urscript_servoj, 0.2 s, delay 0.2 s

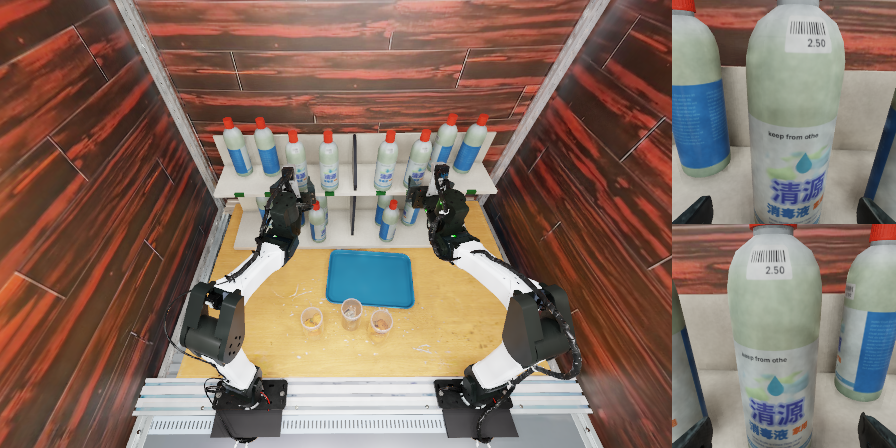R joints 15 94 69 26 11 0, 515 -200 347, 100 8 3, 8 -100 -1, 80. L joints -19 96 70 28 -19 0, 517 191 343, 100 1 4, 1 -100 2, 80. Camera -107 63 902, 63 1 -78, 0 -100 -1
servoj([0.2566, 1.6389, 1.2123, 0.4547, 0.1872, 0.0054]) # right
rq_move(33) # right
servoj([-0.3347, 1.6781, 1.2260, 0.4882, -0.3382, -0.0074]) # left
rq_move(33) # left

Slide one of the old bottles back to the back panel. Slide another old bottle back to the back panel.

servoj([0.2620, 1.6622, 1.2375, 0.4068, 0.1933, 0.0050]) # right
rq_move(32) # right
servoj([-0.3387, 1.6897, 1.2524, 0.4074, -0.3415, -0.0059]) # left
